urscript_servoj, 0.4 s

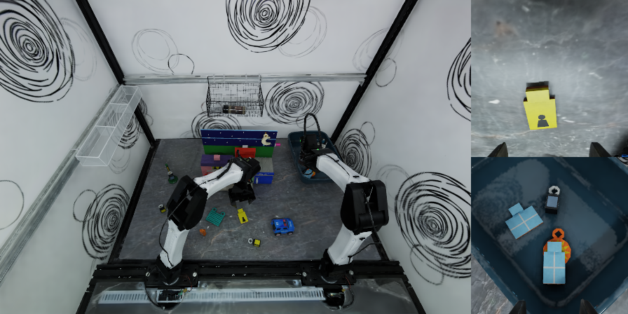R joints 7 103 79 -36 27 38, 444 -323 151, 50 -40 -77, -62 -79 1, 40. L joints -43 120 97 -69 8 -57, 271 21 77, -12 -8 -99, 25 -97 5, 59. Camera -128 55 890, 64 0 -77, -1 -100 0
servoj([0.1135, 1.7970, 1.3796, -0.6293, 0.4686, 0.6632]) # right
rq_move(142) # right
servoj([-0.7438, 2.0913, 1.6866, -1.2060, 0.1364, -1.0003]) # left
rq_move(87) # left

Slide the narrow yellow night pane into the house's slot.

servoj([0.1114, 1.7877, 1.3831, -0.6308, 0.4741, 0.6652]) # right
rq_move(140) # right
servoj([-0.7484, 2.1006, 1.6634, -1.2218, 0.1408, -1.0327]) # left
rq_move(83) # left
